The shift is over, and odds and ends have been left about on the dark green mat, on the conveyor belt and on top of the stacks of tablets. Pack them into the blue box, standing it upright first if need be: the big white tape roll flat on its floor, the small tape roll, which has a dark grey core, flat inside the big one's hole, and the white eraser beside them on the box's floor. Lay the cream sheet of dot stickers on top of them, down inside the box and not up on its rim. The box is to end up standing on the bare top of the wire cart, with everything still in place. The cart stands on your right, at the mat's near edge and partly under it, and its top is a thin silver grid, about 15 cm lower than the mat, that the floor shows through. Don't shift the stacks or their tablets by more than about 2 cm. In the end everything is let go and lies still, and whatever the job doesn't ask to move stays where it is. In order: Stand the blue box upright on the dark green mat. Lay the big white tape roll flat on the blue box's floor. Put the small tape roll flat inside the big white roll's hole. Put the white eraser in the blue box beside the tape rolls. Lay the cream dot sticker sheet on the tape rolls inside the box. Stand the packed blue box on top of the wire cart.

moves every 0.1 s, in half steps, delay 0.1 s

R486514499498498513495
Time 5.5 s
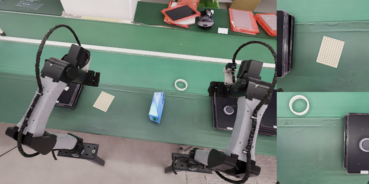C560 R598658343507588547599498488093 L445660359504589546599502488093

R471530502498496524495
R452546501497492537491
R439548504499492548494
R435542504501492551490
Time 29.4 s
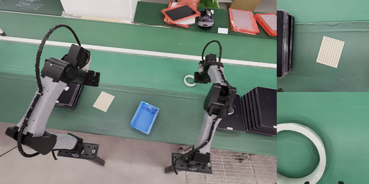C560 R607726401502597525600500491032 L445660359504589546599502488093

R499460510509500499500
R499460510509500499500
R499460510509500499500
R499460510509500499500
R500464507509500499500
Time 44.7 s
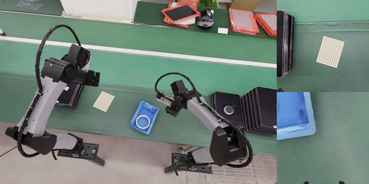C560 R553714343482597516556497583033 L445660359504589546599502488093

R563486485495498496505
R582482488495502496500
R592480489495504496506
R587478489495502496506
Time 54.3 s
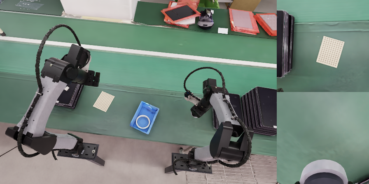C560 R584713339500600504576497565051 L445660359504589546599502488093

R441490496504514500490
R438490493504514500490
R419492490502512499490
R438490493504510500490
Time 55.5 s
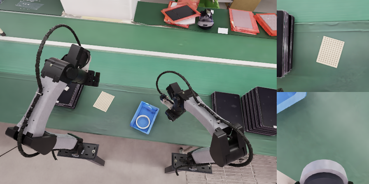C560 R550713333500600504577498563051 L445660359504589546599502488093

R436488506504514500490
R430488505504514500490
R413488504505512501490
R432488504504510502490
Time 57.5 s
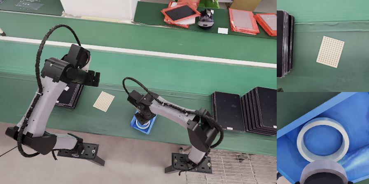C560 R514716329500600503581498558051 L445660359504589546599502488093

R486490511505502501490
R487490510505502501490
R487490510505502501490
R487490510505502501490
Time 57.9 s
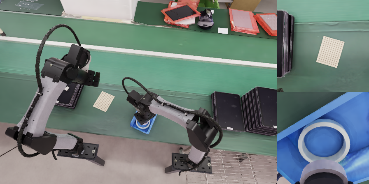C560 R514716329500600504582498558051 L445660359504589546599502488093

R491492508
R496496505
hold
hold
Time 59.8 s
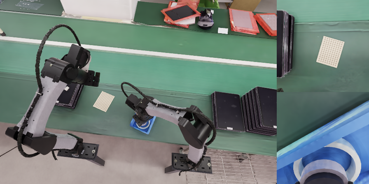C560 R512727331500600506582497557051 L445660359504589546599502488093

R508530502
R510526501
R510522501
R512516500
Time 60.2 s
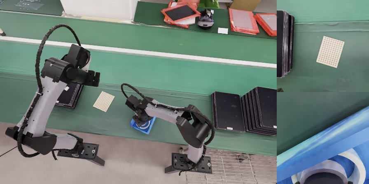C560 R512730331500600506582497557051 L445660359504589546599502488093

R512514500
R512514500
R513514499
R511510498
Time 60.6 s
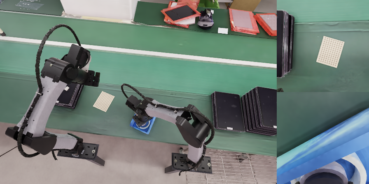C560 R512731331499600506582497557051 L445660359504589546599502488093

R506506499
hold
hold
hold
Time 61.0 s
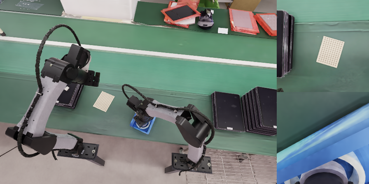C560 R513731331500600506582497557051 L445660359504589546599502488093

R499500498499500498514 L476518507495506503492
R499500498499500498508 L455536515490510506492
R500500500500500500507 L449542517488512507495
R499476498 L450548518485518507490
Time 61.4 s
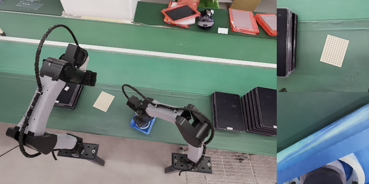C560 R513732331500600506582496557059 L438664360500591542599505489086

R498452497 L455550523485524507490
R497430495 L447560528483526506495
R495432499 L468546520488524503500
R511424498 L468544520488524503490
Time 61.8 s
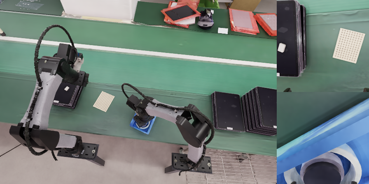C560 R513727331501600505582496557059 L428671363499594534598507483076

R527422495501502502500 L461544521488526503490
R538416493 L446556526483526503494
R557426498502504503500 L438566526481526504489
R576442498500504504500 L443566525481528504490
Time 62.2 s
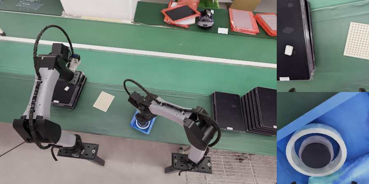C560 R518719331501600505583496556059 L419678367499596527596508474061

R591458496499504503500 L446560523483530503495
R571476490 L464542517488524500500
R565480488497500499500 L464544517488524500490
R568480492 L458544519487524498490
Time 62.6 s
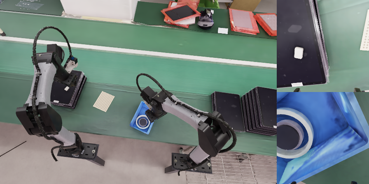C560 R530715332501600506585496553059 L411686369499598519593508464052

R583478490497500502500 L446552523486524499494
R564476494 L459540520489518497500
R562476490498498504500 L461532521492520498491
R565480488498498504500 L460528522493520500491
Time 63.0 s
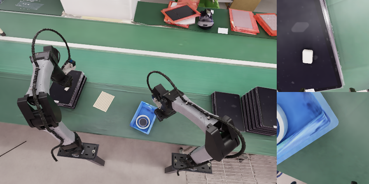C560 R542713333502600505586496550059 L403694372499599511590506457043

R581480486 L449534524490520499495
R563480488 L461532517490516499500
R558480488498496504500 L478520511493512500500
R563482488498496504500 L495504503497510499500
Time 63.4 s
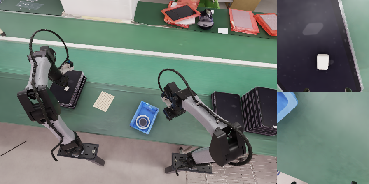C560 R554711334502600505588496548059 L396699375500600506587503451038

R577480488497498502500 L499494503500506500500
R560482487
R554480486498494504500
R562482486498494504500
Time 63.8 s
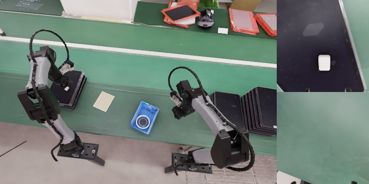C560 R565710334502600503589497546059 L396699375499600507586504449038

R577480488498498504500
R556482487
R551480488499494503500 L501504495
R556476492500494504500 L501506495
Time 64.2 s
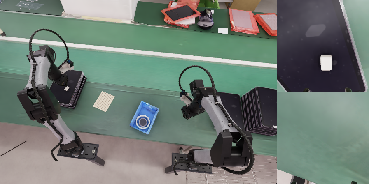C560 R577709333502600501590498543059 L396698375499600507586504449038

R574472495 L501504497
R554472500502496503500
R550474502502494503500
R552478501500494504500
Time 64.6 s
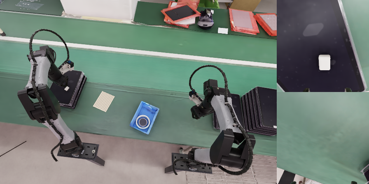C560 R589707333502600501591498541059 L396699375500600506586503448038

R566478500
R554480500500498504500
R538480500500494504500
R531482500500494504500
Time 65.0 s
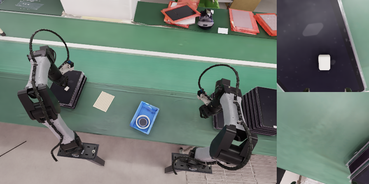C560 R601706333502600500592498538059 L396699375500600506586503448038

R526482501500494504500
R523484500
R516484500500496504500
R512486500
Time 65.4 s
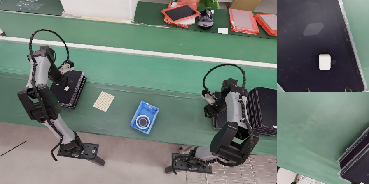C560 R606705333502600500592498540059 L396699375500600506586503449038

R510486501
R510486501
R510484501500500504500
R507484500
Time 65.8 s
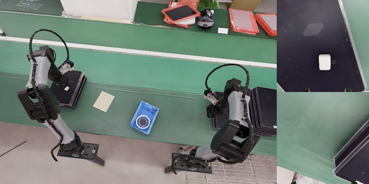C560 R609705333501600499592499540059 L396699375500600506586503449038

R501486502
R496488500
R493488500
R493488500
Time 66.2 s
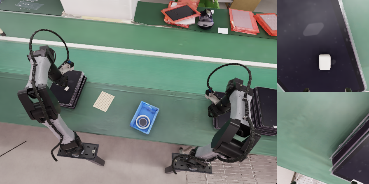C560 R610705334501600499592499540059 L396699375500600506586503449038

R493488500
R493490500
R493492500
R496496500
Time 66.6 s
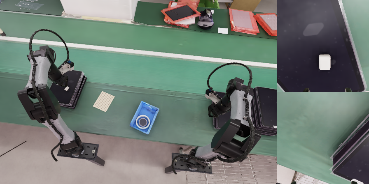C560 R609704334500600499592500540059 L396699375500600506586503449038

R498496501
hold
hold
hold
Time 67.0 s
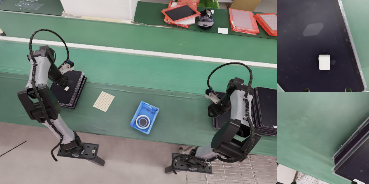C560 R609703334499600499592501540059 L396699375500600506586504449038

hold
L499522503
L498538504
L498550504
L499554503
L499548505
L499542505
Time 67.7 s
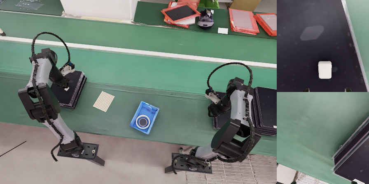C560 R609703334499600499592501540059 L396705376500600506586503449038

L499536503
L501532502
L500532500
L500534500
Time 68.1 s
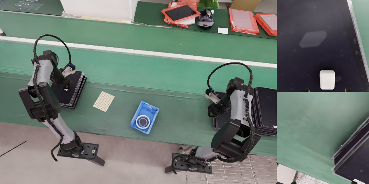C560 R609703334499600499592501540059 L396708377500600507586504449038

L501534497
L501528497
L502520496
L502516496
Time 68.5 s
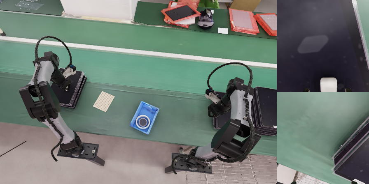C560 R609703334499600499592501540059 L395710377500600507586504449038

L503516493
L503516493
L502516492
L503512493
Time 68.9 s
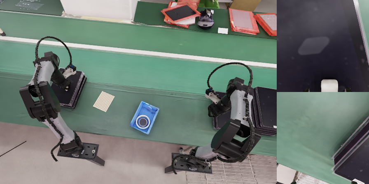C560 R609703334499600500592501540059 L396711377500600507586504449038

L501506497
hold
hold
hold
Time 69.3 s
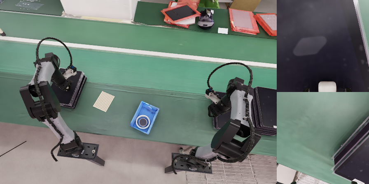C560 R609703334499600500592501540059 L396712376500600506586504449038

L502500499500498500462
L502500499500498500462
L502500499500498500484
L500500500500500500484
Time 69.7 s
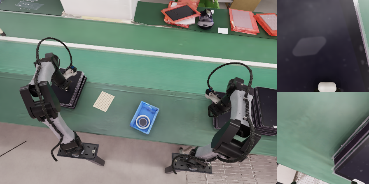C560 R609703334499600500592501540059 L396712376500600506586503449017

L500500500500500500484
L511470495
L524444490
L551444483500498500490
L573446481
L589456477505496501490
L564468475503494501490
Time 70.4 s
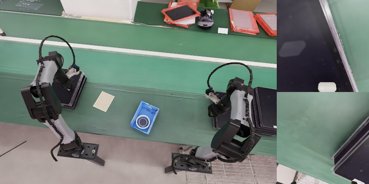C560 R609703334499600500592501540059 L405708375501600506585503448017

L561480473500492500490
L564486475501492502490
L578488471503492501490
L561482482505494501490
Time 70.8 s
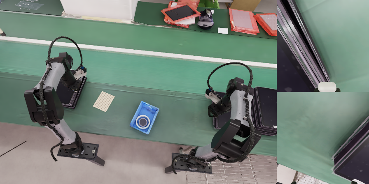C560 R609703334499600500592501540059 L417708370502600503586500449017

L556480487508492502490
L559484490508490502490
L574490483507492503490
L558488488507494503490
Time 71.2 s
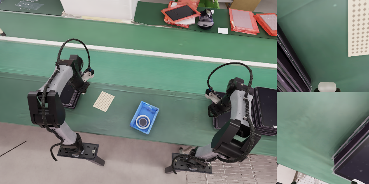C560 R609703334499600500592501540059 L428708368502600503586500449017

L555486490509492504490
L557488489509490504490
L571490485509490504490
L557488489508494502490
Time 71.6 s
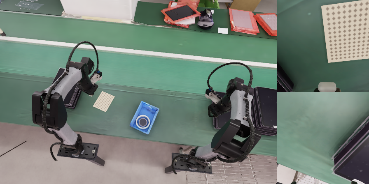C560 R609703334499600500592501540059 L440710365502600503586500450017

L553488491508490502490
L556488492508490502490
L572490487508490502490
L557492489508494502490
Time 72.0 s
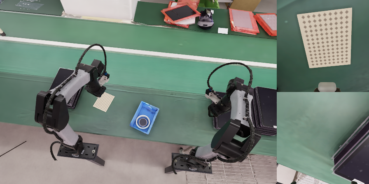C560 R609703334499600500592501540059 L451710362502600503587500450017

L556494492508490502490
L559498492507490503490
L573500489507490503490
L558498495504494502490
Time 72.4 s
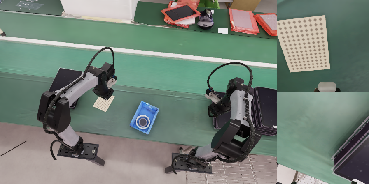C560 R609703334499600500592501540059 L462711358502600503587500451017

L559494501507490500490
L565490507510490501490
L583490501510490501490
L567490502510494501490
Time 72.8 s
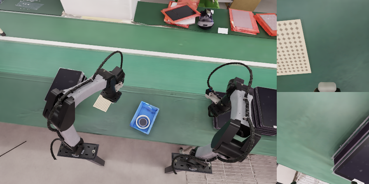C560 R609703334499600500592501540059 L472713355502600503588500452017

L562492502509492499490
L564490501509490499490
L580492501509492499490
L566492500508494502490
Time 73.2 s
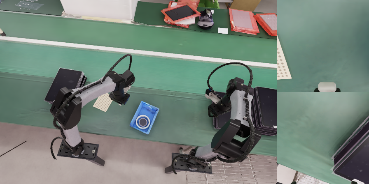C560 R609703334499600500592501540059 L483714353502600503589499454017

L564492498508494502490
L564492498508492502490
L578492497508492502490
L556492496507494503490
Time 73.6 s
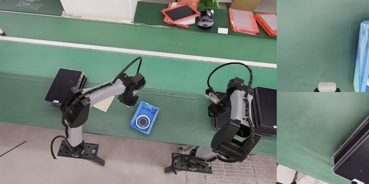C560 R609703334499600500592501540059 L495715351503600504589499455017

L556492492507494503490
L558492491505492504490
L567492495507492503490
L555494495507494503490
